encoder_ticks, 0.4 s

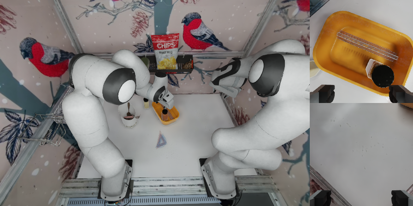R joints -26 0 12 -142 0 141 -103, 459 -415 210, 0 1 -100, 72 70 1, 73. L joints -43 8 8 -140 -3 151 56, 407 24 159, 3 -3 -100, -68 -73 0, 66. Camera -210 69 894, 65 0 -76, -1 -100 -1
1751,2044,2190,435,2053,3658,874,73,1564,2144,2136,451,2013,3770,2680,66

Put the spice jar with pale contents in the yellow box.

1751,2044,2190,435,2053,3658,874,74,1632,2135,2141,398,1911,3901,2837,66
